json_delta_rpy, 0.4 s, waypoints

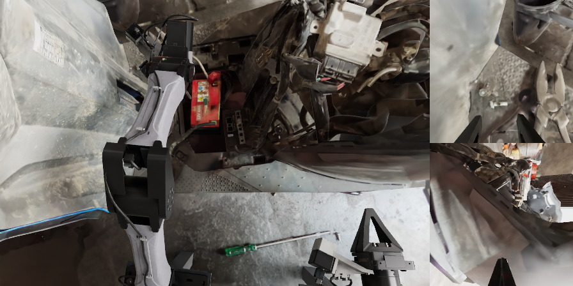R 221 -174 215, 97 10 -20, 21 -7 98, 0. L 552 319 46, 37 60 -71, 82 -57 -6, 40. Camera 229 69 785, 17 8 -98, 11 -99 -6

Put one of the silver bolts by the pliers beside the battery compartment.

{"right": {"position": {"x": 0.0, "y": 0.0, "z": 0.1}}, "left": {"position": {"x": 7.2, "y": 16.7, "z": -20.7}, "rotation": {"roll": -0.6, "pitch": 0.7, "yaw": 1.6}, "grip": 0.45}}
